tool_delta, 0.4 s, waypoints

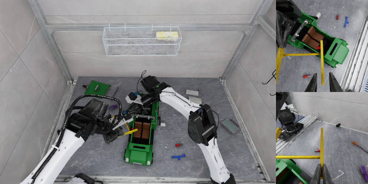R -57 711 443, -85 36 -40, -43 -1 90, 6. L -78 663 314, 52 82 24, 41 0 -91, 23. Camera 899, 0 78 63, 100 0 0

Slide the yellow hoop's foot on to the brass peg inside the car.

R503500499500500499494 L500500500500500500501
